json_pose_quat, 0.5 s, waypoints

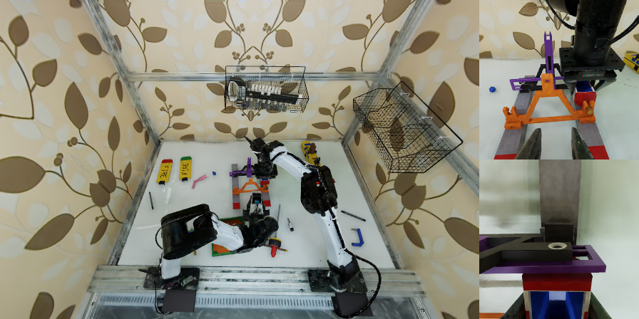R 430 -62 62, 15 1 -99, 6 -100 0, 44. L 279 -9 129, 99 1 -16, 1 -100 1, 26. Camera -124 31 871, 64 3 -77, 2 -100 -2
{"right": {"position": [0.430, -0.062, 0.062], "rotation": [0.003, -0.997, -0.031, -0.075], "gripper": 0.044}, "left": {"position": [0.279, -0.009, 0.129], "rotation": [0.001, -0.763, -0.006, -0.646], "gripper": 0.026}}

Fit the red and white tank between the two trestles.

{"right": {"position": [0.433, -0.062, 0.062], "rotation": [0.008, -0.997, -0.032, -0.072], "gripper": 0.000}, "left": {"rotation": [0.005, -0.762, -0.009, -0.647]}}
